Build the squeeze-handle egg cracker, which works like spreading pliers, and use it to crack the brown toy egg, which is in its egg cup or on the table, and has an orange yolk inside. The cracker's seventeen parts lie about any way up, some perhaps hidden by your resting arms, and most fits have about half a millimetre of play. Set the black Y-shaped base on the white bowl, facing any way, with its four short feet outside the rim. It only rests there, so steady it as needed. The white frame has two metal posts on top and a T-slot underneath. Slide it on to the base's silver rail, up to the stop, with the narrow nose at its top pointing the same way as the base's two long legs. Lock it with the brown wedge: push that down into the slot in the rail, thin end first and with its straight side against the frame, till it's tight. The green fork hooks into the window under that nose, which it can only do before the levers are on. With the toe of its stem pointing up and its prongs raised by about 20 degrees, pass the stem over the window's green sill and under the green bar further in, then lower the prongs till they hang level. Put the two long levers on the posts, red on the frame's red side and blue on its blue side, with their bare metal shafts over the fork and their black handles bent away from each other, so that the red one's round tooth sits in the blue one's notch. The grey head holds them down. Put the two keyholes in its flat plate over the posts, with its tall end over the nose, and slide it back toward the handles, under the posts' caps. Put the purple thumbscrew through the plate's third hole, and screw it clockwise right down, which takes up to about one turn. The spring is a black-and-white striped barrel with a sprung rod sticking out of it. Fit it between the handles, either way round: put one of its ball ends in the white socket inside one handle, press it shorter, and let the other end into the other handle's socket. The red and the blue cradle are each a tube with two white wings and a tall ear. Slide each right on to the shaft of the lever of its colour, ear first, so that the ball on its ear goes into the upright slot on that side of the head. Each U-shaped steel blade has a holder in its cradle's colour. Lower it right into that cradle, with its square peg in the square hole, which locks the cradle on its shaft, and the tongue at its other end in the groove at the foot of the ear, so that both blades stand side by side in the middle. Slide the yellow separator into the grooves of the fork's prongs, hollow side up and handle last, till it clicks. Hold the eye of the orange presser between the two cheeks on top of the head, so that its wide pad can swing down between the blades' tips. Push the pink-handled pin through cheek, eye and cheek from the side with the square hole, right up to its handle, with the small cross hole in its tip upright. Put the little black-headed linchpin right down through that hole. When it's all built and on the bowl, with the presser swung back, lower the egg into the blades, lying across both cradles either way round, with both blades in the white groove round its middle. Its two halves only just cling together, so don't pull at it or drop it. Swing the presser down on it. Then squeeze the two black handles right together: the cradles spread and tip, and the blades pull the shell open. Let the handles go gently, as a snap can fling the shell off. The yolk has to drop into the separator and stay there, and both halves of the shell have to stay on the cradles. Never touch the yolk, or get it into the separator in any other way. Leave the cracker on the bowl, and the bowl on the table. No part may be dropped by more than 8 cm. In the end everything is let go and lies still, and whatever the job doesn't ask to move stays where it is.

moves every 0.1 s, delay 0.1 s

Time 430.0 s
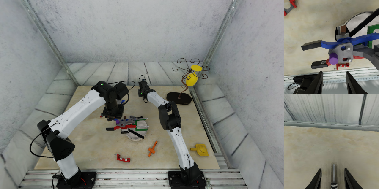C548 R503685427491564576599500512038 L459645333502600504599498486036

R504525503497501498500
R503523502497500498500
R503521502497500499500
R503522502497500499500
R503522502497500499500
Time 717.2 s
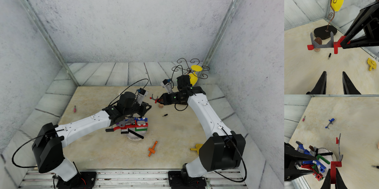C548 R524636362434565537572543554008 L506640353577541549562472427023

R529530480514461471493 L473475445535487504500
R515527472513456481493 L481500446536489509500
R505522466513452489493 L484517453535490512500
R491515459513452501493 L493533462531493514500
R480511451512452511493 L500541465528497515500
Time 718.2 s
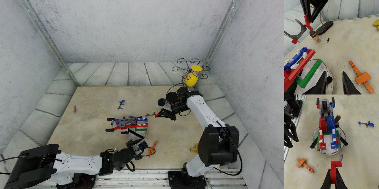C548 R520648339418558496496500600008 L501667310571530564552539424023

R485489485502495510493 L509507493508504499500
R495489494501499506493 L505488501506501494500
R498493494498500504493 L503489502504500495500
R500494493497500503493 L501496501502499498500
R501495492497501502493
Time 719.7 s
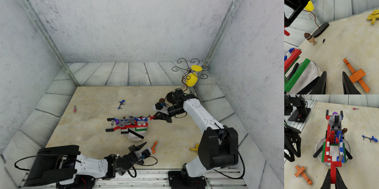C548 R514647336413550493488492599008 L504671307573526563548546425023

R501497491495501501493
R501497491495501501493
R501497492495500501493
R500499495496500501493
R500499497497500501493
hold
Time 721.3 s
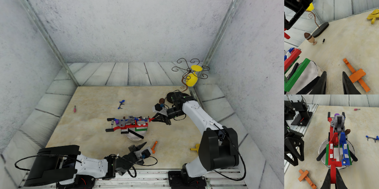C548 R512648333412546491489498599008 L504671307573526563548546425023

R494509504
R496506504
R497505503
R497505503
R497505502
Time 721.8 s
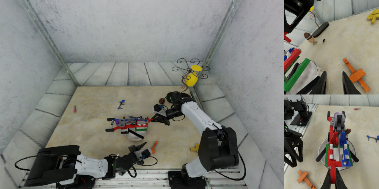C548 R512650334412546491490498599008 L504671307573526563548546425023

R498505502
R498505502
R498505502
R498505502
R498505502
R498505502
R498504501
R498504501
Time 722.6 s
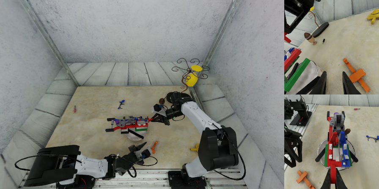C548 R511650334412546491490498599008 L504671307573526563548546425023

R499502500
hold
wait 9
R498503500
R496505500
R495507500501499499493
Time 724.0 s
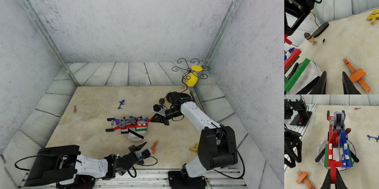C548 R511651334412546491489500599008 L504671307573526563548546425023

R495507501
R496506502
R498505502
R499502502
R500501502
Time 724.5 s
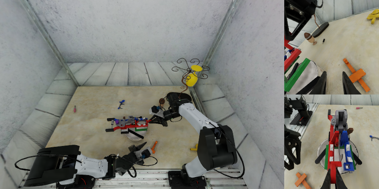C548 R509653333412546490488499599008 L504671307573526563548546425023

R501501502
hold
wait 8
R500503501
R499504501500500499493
R499506500
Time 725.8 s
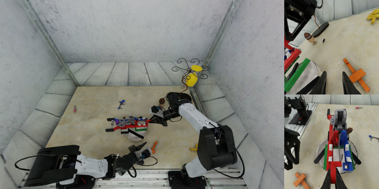C548 R509654334412546490488499599008 L504671307573526563548546425023

R499508500
R499510499
R499510500
R499507500
R499505500
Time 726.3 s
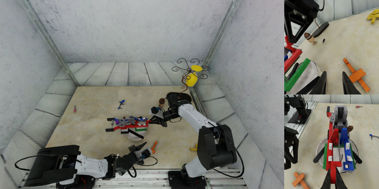C548 R509656334412546490489499599008 L504671307573526563548546425023

R499503500
R499503500
R499502500
R499502500
R499502500
R499502500
R499502500
hold
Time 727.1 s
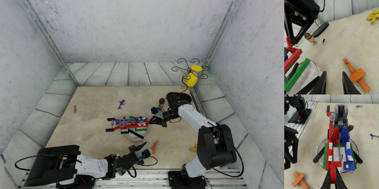C548 R509656334412546490489499599008 L503671307573526563548546425023

hold
hold
hold
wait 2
R500500500499500500509
hold
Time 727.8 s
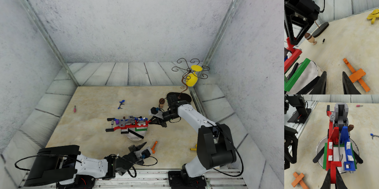C548 R508657334412547490488499599008 L503671307573526563548546425023

hold
hold
hold
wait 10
R501502501
R501505501501500501500
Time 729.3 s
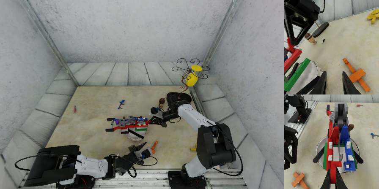C548 R508657334412547490488500599008 L503671307573526563548546425023

R501505501
R502507501500500502500
R502510500
R501510500
R500508499
R501505499
R501505499
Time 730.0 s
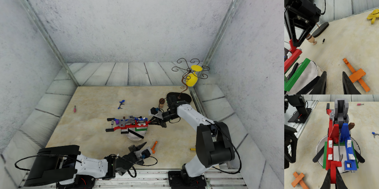C548 R508659334412547489488501599008 L503671307573526563548546425023

R500505499
R500505499
R501505499
R501505499
R501505499
R500505499
R501505499
R501505498
R500505498
R500505498
R501505498
R501504499
R501504499
R501504498
R501504498
R501504498
R501504498
R501504498
R500504498
R500503499
R500503499
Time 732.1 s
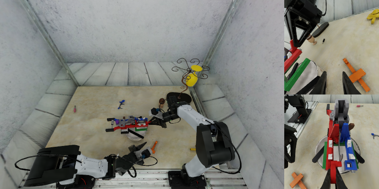C548 R508659334411545490488500599008 L503671307573526563548546425023

R501503499
R501503499
R500503499499500500514
R500503499499500500510
R500502499
hold
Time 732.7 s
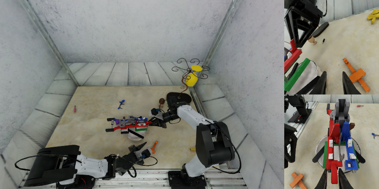C548 R508660334411545489488500599019 L503671307573526563548546425023

hold
hold
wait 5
R512494501 L503473509500499490533
R523488502 L506446518500497480533
R532482503 L506420525500496471517
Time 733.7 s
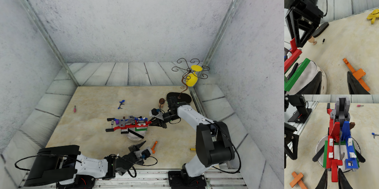C548 R510660334411545490488500599018 L504671307573526563548546425047

R533476502 L507399530500495463500
R521482496 L503391529500496461500
R510488491498496500500 L498394527501497462500
R502494489498497500500 L490399527501498464500
R499495493498497499500 L485401527502498466500
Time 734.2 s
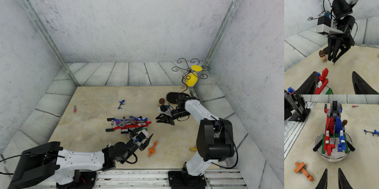C548 R520655337411545492490498599018 L505641319573498569567525430056

R499495496 L480403529503499467500
R499495497 L476403530503499469500
R499495497 L473411536503499473500
R500496498 L471419541502499476500
R499496498 L473447552497497487500
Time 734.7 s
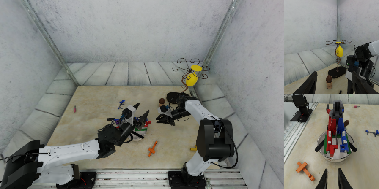C548 R520655336411544491489499599018 L497610335562471573577501436056

R499496498 L476472560492497496500
R499496498 L481505563486496505500
R499496498 L487532564481496511500
R499496498 L489556559477497515500
R500497498 L487566555476496517500
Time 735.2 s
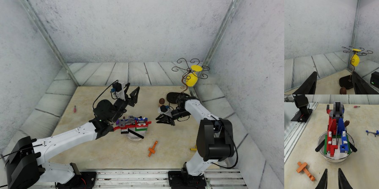C548 R520654336411544490489499599018 L486605360552478583584493446056

R500498498 L480567547476496516500
R501500499 L476565542476495514500
L471565535476494513500
L468565531476494512500
L464566524476494512500
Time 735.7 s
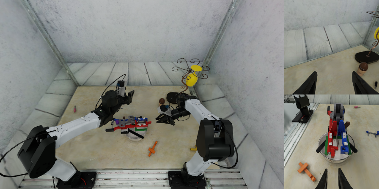C548 R520653335411544490488500599018 L475633378544517588590497456056

L461566520476493511500
L458566513475493511500
L456566509475493510500
L456563504474492510500
L457561501474492509500
